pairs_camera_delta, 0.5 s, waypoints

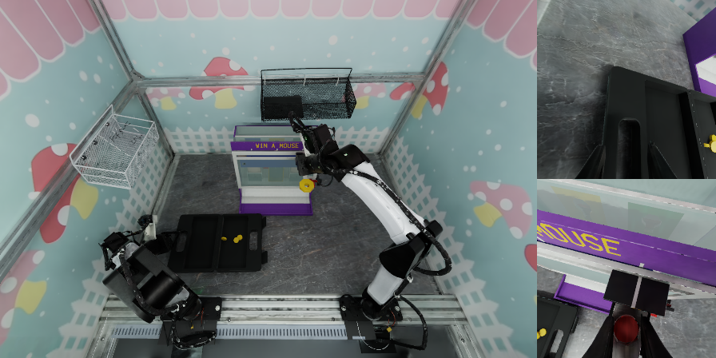R 125 -55 773, -18 -6 98, 97 -20 17, 21. L -373 220 863, 30 -20 93, 89 -31 -35, 37. Camera 881, -1 -62 -78

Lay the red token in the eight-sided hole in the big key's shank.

R: position x=+1 y=+2 z=-1 rotation rx=+0.0 ry=+0.3 rz=-0.5 grip=-4 | L: position x=+0 y=+0 z=+0 rotation rx=-0.3 ry=+0.2 rz=+0.1 grip=-1
